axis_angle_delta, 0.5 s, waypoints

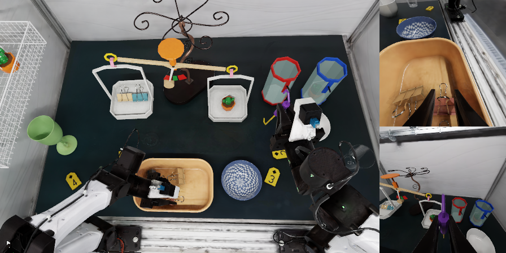R 287 -178 320, 99 15 -9, 15 -99 0, 14. L 123 106 52, -14 -79 -60, -99 17 1, 31. Camera 9 0 876, 39 7 -92, 2 -100 -7

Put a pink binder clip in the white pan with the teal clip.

right position: 0.0 0.0 0.0; rotation: 0.68 -0.67 -0.28 0.1; gripper: 0.0
left position: 0.2 0.1 -0.3; rotation: 0.66 -0.54 0.52 0.8; gripper: 0.5
